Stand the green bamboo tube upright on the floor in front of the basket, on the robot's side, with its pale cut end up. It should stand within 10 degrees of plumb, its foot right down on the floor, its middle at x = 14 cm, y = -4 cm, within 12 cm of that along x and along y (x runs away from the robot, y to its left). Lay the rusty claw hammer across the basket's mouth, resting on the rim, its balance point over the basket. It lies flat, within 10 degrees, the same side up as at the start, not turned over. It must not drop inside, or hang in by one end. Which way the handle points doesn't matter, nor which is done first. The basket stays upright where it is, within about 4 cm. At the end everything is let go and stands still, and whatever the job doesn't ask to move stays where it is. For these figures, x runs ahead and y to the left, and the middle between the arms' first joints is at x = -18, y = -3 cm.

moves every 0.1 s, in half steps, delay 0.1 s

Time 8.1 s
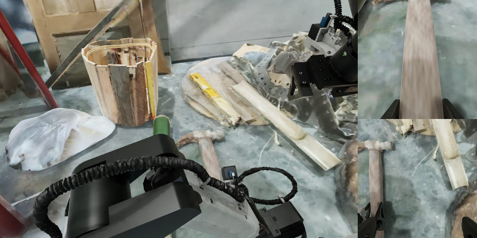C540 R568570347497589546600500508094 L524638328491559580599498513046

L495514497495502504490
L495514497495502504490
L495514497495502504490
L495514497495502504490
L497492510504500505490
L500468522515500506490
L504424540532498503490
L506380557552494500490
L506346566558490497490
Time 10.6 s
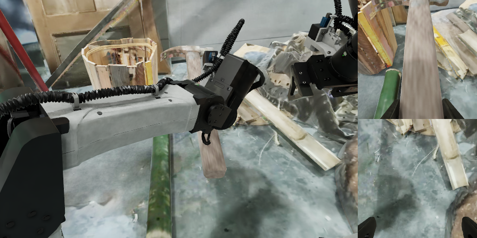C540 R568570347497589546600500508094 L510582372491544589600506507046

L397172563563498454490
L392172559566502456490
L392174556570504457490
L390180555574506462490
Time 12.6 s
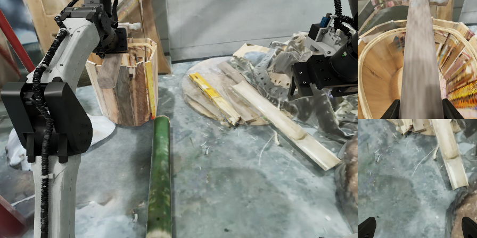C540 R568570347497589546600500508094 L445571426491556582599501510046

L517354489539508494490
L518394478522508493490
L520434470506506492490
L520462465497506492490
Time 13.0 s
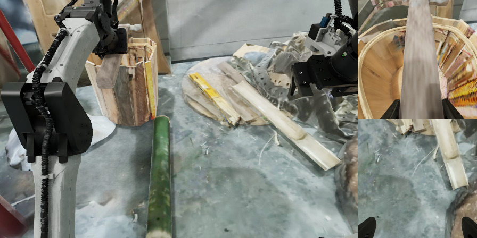C540 R568570347497589546600500508094 L445571425491558581600503510046

L519484467491506491490
L518494469489506490490
L519502467487506491490
L521500468487506491490
L521500468489506492490
L518500469489506492490
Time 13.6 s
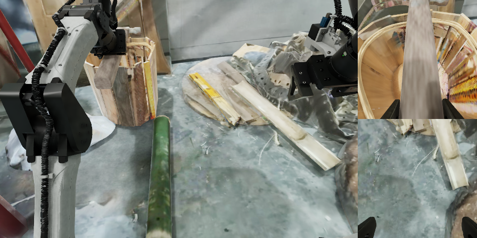C540 R568570347497589546600500508094 L445572424491559580600503510046

L518500469489506492490
L519500467489506492490
L519500467489506492490
L518500469489506492490
L518500469489506492490
L518500469489506492490
L518500471489504492490
L518500471488506494490
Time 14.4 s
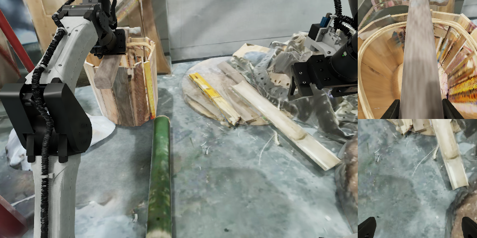C540 R568570347497589546600500508094 L445572424491559580600502510046

L518500471489506494490
L516502474491504495490
L515502481493504496490
L513502480492504498490
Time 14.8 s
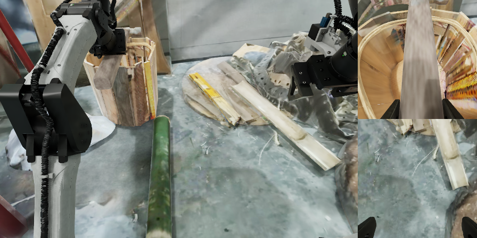C540 R568570347497589546600500508094 L445571423492561579600501509046

L513502480493504496490
L515502481493504496490
L515502481492504498490
L515502481492504498490
L513502480493504496490
L513502480493504496490
L515502481492504498490
L513502480493504496490
L513502480493504496537
L515502481493504496537
L514500482495504497531
L505502494
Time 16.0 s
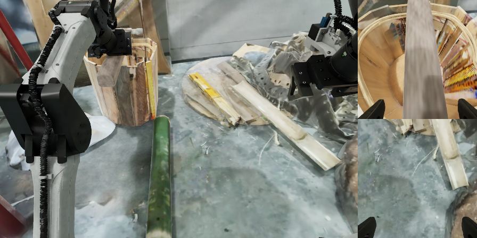C540 R568570347497589546600500508094 L447572420495564576600499507081

L497496505
L493496510
L492496511504496502500
L493486505508496502500
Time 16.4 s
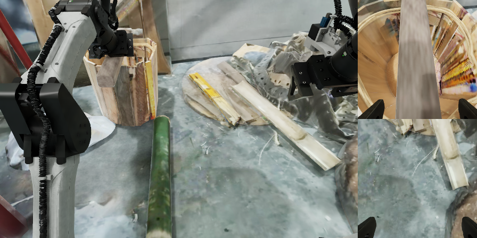C540 R568570347497589546600500508094 L448572418497566575600499506082

L494476499510496503500
L494452481514496503500
L496430464517496502500
L497404444521496502500
L495376436528496503500
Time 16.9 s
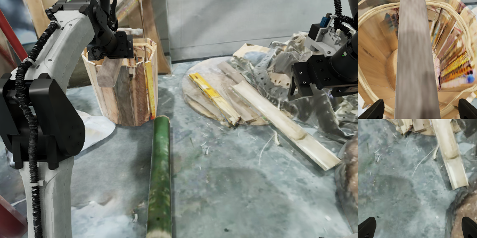C540 R568570347497589546600500508094 L449572413497567574600498505082

L493360440534496504500
L490358445537494503500
L489384460532494503500
L490410477528494503500
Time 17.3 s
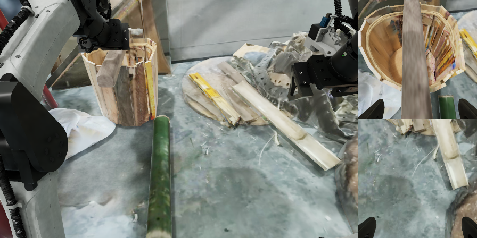C540 R568570347497589546600500508094 L450558402498562578600498504082

L488436496523494503500
L486452506521494504500
L485454510521494504500
L485446510521494502500
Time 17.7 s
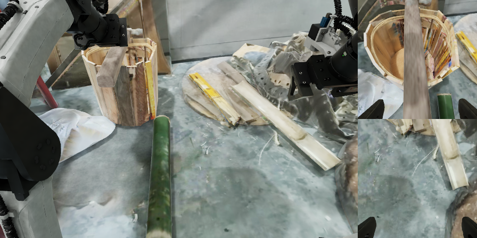C540 R568570347497589546600500508094 L450556399498561579600498504082

L485438510523494503500
L487436511523494503500
L488438510523494503500
L491442509521496502500
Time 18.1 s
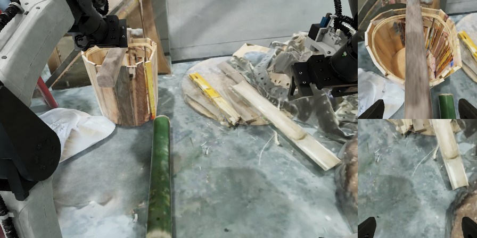C540 R568570347497589546600500508094 L450556399496561580600499505082

L495450506518498500500
L497468505512500499500
L500488504
L503506504
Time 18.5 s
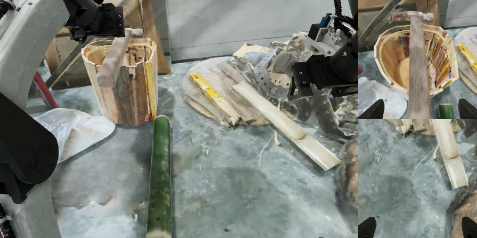C540 R568570347497589546600500508094 L449548400495553585600499507082

L504510502
L502510501
L501510503
L502510501
L504510502
L504510502
L502510501
L502510501
L502518479488498501500
L501528455481496501500
L500536410467490503500
L499540368457486505500
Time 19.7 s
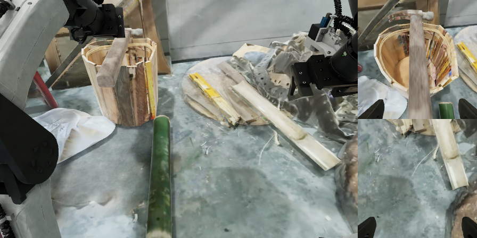C540 R568570347497589546600500508094 L449549398495555583600499507082

L499536337453484504500
L499536326453484504500
L505550331452486502500
L514568340448486500500
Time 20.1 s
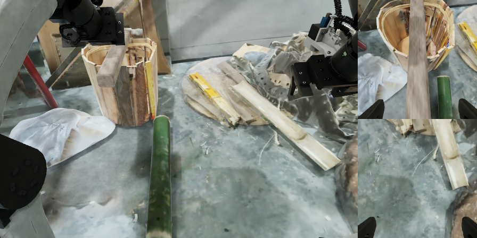C540 R568570347497589546600500508094 L452549378492567574600501509082

L531592363445490498505
L544606381443492497505
L555620400441496496500
L560626412441496496500
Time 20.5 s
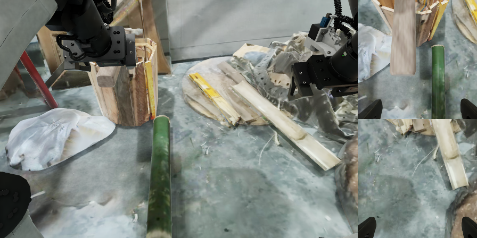C540 R568570347497589546600500508094 L461558361495581559600501508087

L562628420442498494500
L567632424440500494500
L565642432437502494505
L562652438433502494505
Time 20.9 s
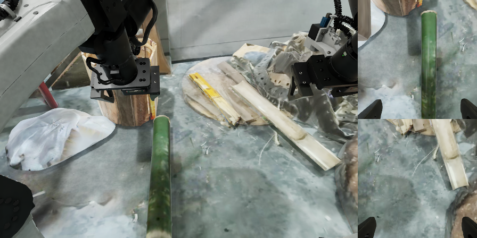C540 R568570347497589546600500508094 L473573352499592540600498505088

L547654445433500499500
L535646451436498501500
L520616458449496503500
L508592463460496504500
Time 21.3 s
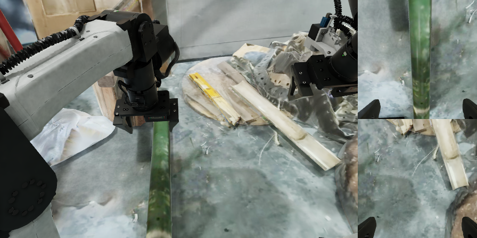C540 R568570347497589546600500508094 L480593347501599514600499503091

L502560470471496503500
L497542471478496504500
L496534473481496506500
L493534474481496506500
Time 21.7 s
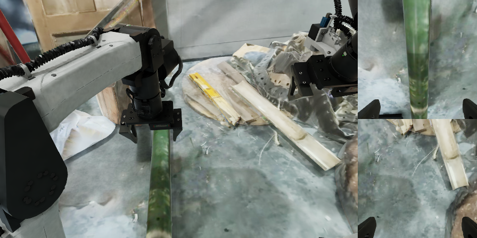C540 R568570347497589546600500508094 L482599346502600507600498504091

L492532473481496506500
L492534471481496506500
L492528476483498507500
L496518482488498505500
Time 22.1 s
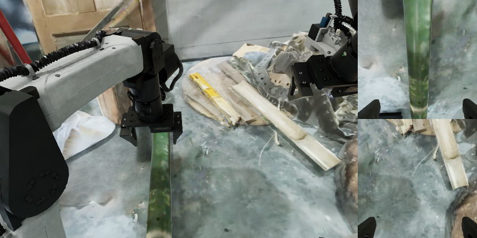C540 R568570347497589546600500508094 L481601345501600504600499505091

L496506487492500503500
L496500487
L495500488
L494500490
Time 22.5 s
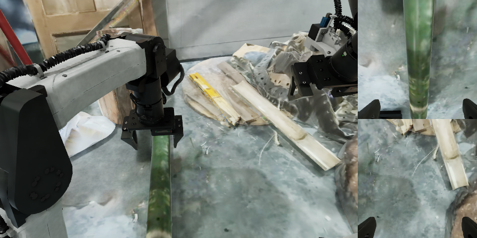C540 R568570347497589546600500508094 L482603344500600501600500505091

L495500493
L497500496
hold
hold
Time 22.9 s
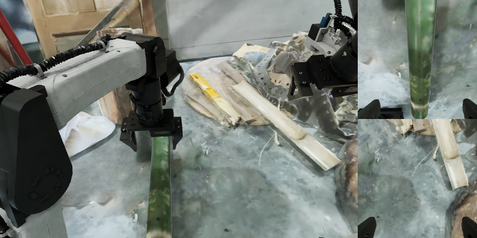C540 R568570347497589546600500508094 L481603343499600499600501505091

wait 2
L506514519508500497500
L510530537515500497500
L518562561525500495500
L523582586534502491500
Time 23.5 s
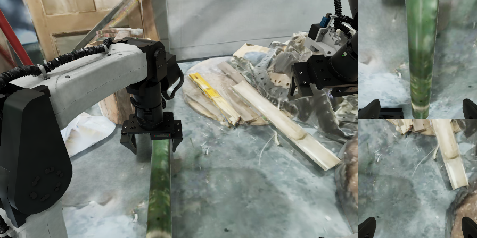C540 R568570347497589546600500508094 L481606343499600498600501505091

L520600578531500493500
L513606566525500495500
L508596554522500498500
L506582548519500499500
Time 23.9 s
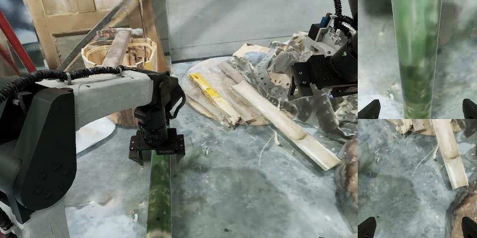C540 R568570347497589546600500508094 L482623346501600501600499505091

L505568546519502499500
L503566542519500499500
L498560530513500500500
L492554523510502503500
